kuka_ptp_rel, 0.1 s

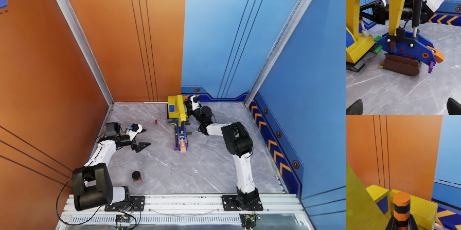R joints 22 130 79 56 -12 2, 569 -41 191, 83 56 9, 56 -83 0, 14. L joints 12 79 46 -27 71 58, 298 204 183, 36 -89 -29, -93 -37 0, 95. Camera -128 55 874, 65 0 -76, 0 -100 0

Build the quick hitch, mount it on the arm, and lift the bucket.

R: PTP_REL {A1 0.00, A2 0.16, A3 0.00, A4 0.03, A5 0.00, A6 0.00}
R: GRIP(0.0)
L: GRIP(95.1)
